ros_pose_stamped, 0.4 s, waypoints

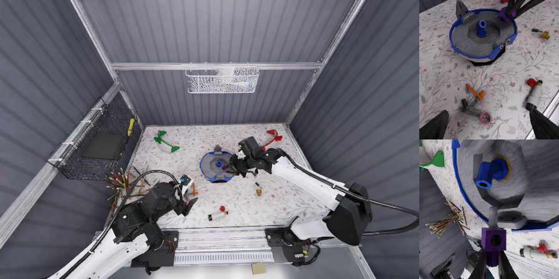R 265 -28 164, 15 64 -76, -41 -66 -64, 14. L 154 150 179, 55 -53 -64, -69 -72 0, 89. Camera -59 56 792, 64 -1 -77, -2 -100 -1
right_pose: {position: {x: 0.2653, y: -0.0282, z: 0.1642}, orientation: {x: -0.910, y: 0.223, z: 0.003, w: 0.350}}
right_gripper: {position: 0.0136}
left_pose: {position: {x: 0.1540, y: 0.1499, z: 0.1790}, orientation: {x: 0.841, y: -0.337, z: 0.392, w: 0.159}}
left_gripper: {position: 0.0894}

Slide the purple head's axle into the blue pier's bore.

right_pose: {position: {x: 0.2822, y: -0.0113, z: 0.1675}, orientation: {x: -0.863, y: 0.283, z: 0.075, w: 0.412}}
right_gripper: {position: 0.0000}
left_pose: {position: {x: 0.1539, y: 0.1499, z: 0.1791}, orientation: {x: 0.841, y: -0.337, z: 0.392, w: 0.159}}
left_gripper: {position: 0.0898}
